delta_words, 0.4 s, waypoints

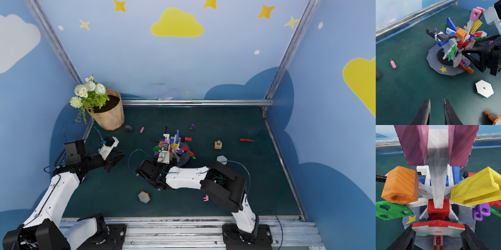R -95 768 438, 10 43 90, 99 2 -12, 54. L -294 701 407, 65 47 59, 67 0 -74, 19. Camera 889, 0 77 63, 100 0 0

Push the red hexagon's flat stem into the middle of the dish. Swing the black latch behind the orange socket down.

R away 1 open 12 L close 1
